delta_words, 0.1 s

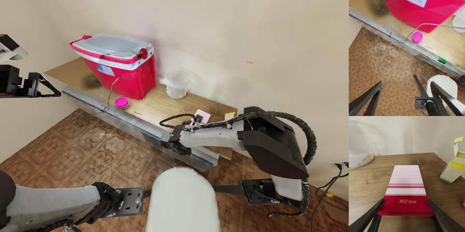R 131 464 271, 49 35 80, 85 3 -53, 80. L -397 206 222, -3 88 48, 100 0 6, 93. Camera 511, 2 81 58, 100 -3 0

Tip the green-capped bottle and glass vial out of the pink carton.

R right 2 up 2 near 1 ccw 1 tipright 2 open 13 L right 0
